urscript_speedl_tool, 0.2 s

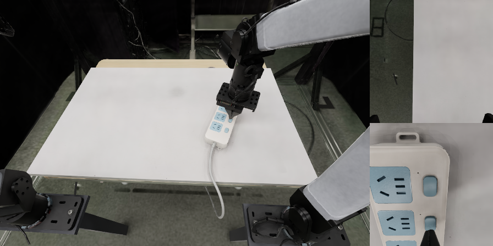R 133 407 322, -1 100 1, 91 1 -42, 0. L -393 149 336, 4 89 46, 100 -2 -5, 95. Camera 461, -2 81 59, 100 2 0

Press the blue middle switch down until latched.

speedl(in_tool([-0.004, 0.002, 0.005, -0.01, -0.02, 0.00]), a=5) # right
rq_move(255) # right
speedl(in_tool([0.000, 0.000, 0.000, 0.00, 0.00, 0.00]), a=5) # left
rq_move(0) # left
